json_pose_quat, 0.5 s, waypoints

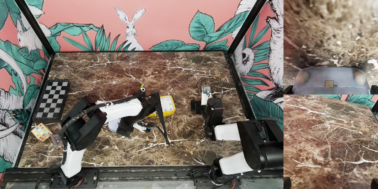R 360 -305 67, 90 -13 -42, -4 -98 22, 96. L 239 105 32, 12 43 -90, -96 27 0, 95. Camera -83 20 836, 52 -1 -85, -1 -100 0
{"right": {"position": [0.360, -0.305, 0.067], "rotation": [0.103, 0.841, 0.040, 0.530], "gripper": 0.096}, "left": {"position": [0.239, 0.105, 0.032], "rotation": [0.181, -0.590, 0.775, 0.137], "gripper": 0.095}}

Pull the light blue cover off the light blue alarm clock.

{"left": {"position": [0.236, 0.087, 0.080], "rotation": [0.172, -0.602, 0.768, 0.135], "gripper": 0.096}}
